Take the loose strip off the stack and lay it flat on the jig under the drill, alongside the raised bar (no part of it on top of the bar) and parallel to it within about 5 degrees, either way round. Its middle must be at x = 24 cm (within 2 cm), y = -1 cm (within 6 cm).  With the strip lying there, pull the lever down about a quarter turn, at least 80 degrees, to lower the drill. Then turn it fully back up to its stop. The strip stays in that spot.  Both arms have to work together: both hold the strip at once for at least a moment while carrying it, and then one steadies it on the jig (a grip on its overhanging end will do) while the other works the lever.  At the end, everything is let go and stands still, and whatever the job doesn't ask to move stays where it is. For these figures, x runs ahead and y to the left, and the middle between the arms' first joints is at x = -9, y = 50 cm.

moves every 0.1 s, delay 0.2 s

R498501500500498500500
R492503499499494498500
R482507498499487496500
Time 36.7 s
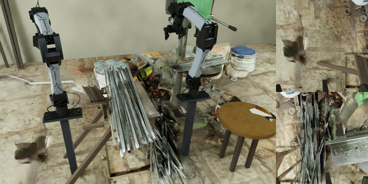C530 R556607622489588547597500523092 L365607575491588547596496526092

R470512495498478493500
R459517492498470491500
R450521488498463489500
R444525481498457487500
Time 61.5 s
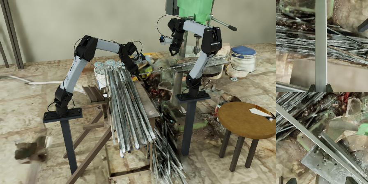C530 R560629619494588546539459583056 L499665602549585521540499409013

R510483489510525507505
R510481491511525508505
R511478493512526508500
R512474495513526509500
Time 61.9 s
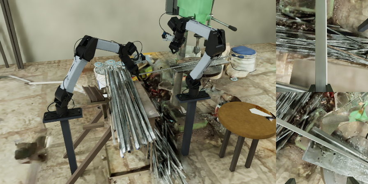C530 R562624615501583555559455567059 L499665602549585521540499409013

R512471497514526509500
R513469498515526509500
R514468499515525509500
R515468501516525509500
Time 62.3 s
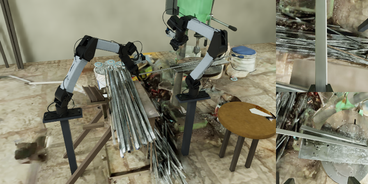C530 R566618613510578562576453545060 L499665602549585521540499409013

R516469503516525509500
R516469504515525509500
R518468505515525509500
R518469506515523508500
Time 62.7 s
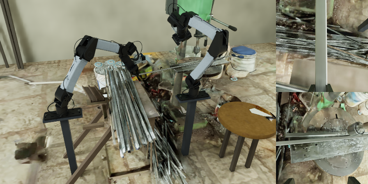C530 R572609613521570568588456518060 L499665602549585521540499409013

R513477505512517506500
R513481505510515504500
R513483505508513503500
R513483505507512503500
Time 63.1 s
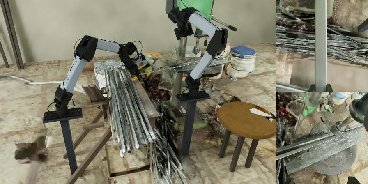C530 R576601615530564571592462495060 L499665602549585521540499409013

R511485504506510503500
R508488503505508502500
R507490502504507501500
R507491502504506501500
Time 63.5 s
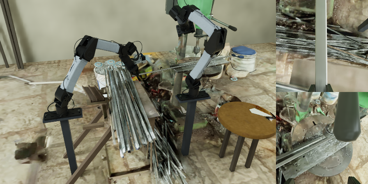C530 R579596617536561571592466483060 L499665602549585521540499409013

R507490503504506501500
R507490503504506501500
R505491502504505500500
R503494501503504500500
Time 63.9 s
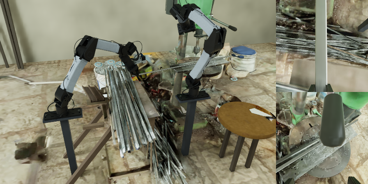C530 R581594617539559570592468476060 L499665602549585521540499409013

R502496500502502499500
R502497500
R501497500
R501497500
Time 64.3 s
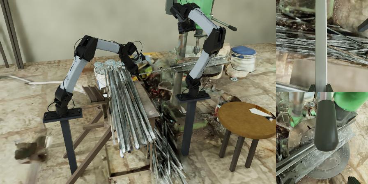C530 R582593618540559570591469473060 L499665602549585521540499408013

R501497500
R501497500
R501497500
R501497500
R501498500
R501498500
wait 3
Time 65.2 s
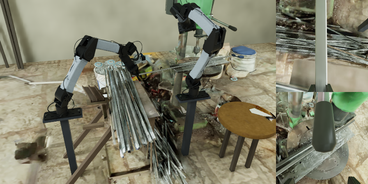C530 R583592618541558571591469473060 L499665602549585521540499408013

R502496509
R505494519
R506492530500499500495
R505494533497497499495
R502496529495495498492
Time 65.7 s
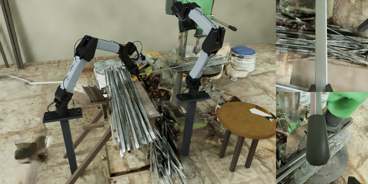C530 R585590622544555571590471467059 L499665602549585521540499408013

R500498524495493499492
R497500515496493500492
R495501507497494500492
R493502504498495501492
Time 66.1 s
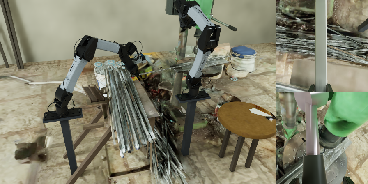C530 R588588631545556570589469467049 L499665602549585521540499408013

R494501503499496501492
R494501503499497501492
R494501503499497501492
R495500502499497501492
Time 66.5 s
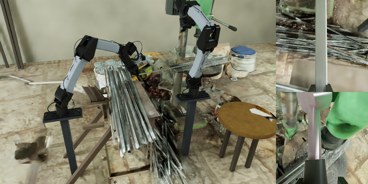C530 R588588632544557570590468469037 L499665602549585521540499408013

R497500502500498501492
R498499501500498500492
R499499500500499499492
R499498500500499499495
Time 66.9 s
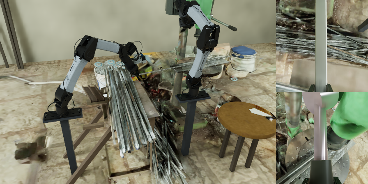C530 R587589633542558570591470471026 L499665602549585521540499408013

R500498500500499499495
R499503502505499502506
R498508504509500504500
R496514508515500508500
